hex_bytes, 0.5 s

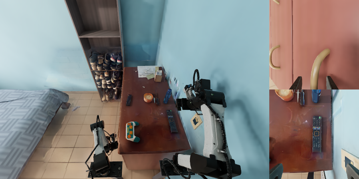R 310 534 373, -1 89 45, 100 2 -1, 94. L -150 1180 348, 67 61 42, 67 -74 1, 36. Camera 839, 0 72 70, 100 0 0

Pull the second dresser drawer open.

8008008008008008000007FF8017FA80C7FA7F8FFF
